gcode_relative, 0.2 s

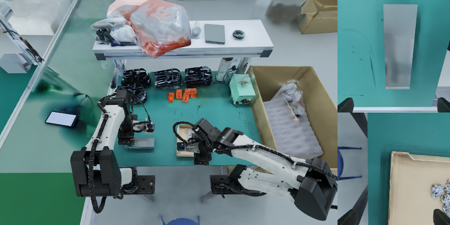R 128 -51 86, 11 36 -92, 99 1 13, 85. L 198 232 116, -1 -2 -100, -100 0 1, 92. Camera -119 50 844, 51 1 -86, 0 -100 -2

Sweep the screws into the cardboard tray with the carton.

T1 G91 G1 X-0.4 Y-1.3 Z3.6 A0.0 B0.0 C0.0 S85.8
T2 G91 G1 X0.0 Y0.0 Z0.0 A0.0 B0.0 C0.0 S93.0
